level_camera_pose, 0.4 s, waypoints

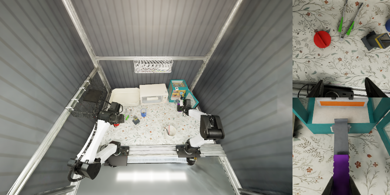R 362 806 521, 2 74 67, 100 -1 -1, 22. L -237 676 308, -5 94 33, 98 0 17, 60. Camera 882, -1 77 63, 100 1 0
R591701380502574567600499499022 L441669327495594533598500517060

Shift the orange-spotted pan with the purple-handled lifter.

R598701346521573566596499471000 L441669327495594532598499517060
